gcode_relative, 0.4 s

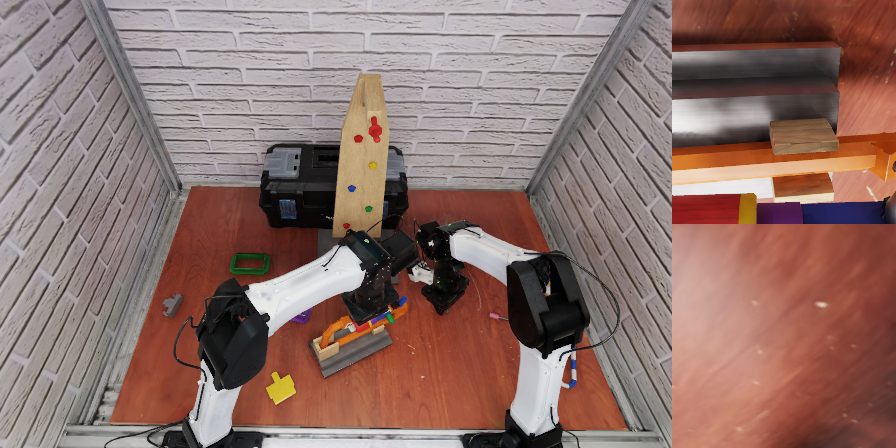R 312 -212 28, -17 -14 -98, 64 -77 0, 23. L 247 -20 128, 6 -12 -99, 46 -88 13, 0. Camera -116 65 887, 63 -1 -78, 1 -100 1

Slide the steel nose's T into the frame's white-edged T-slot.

T1 G91 G1 X-21.4 Y-24.1 Z70.7 A-2.0 B-12.5 C8.5 S16.7
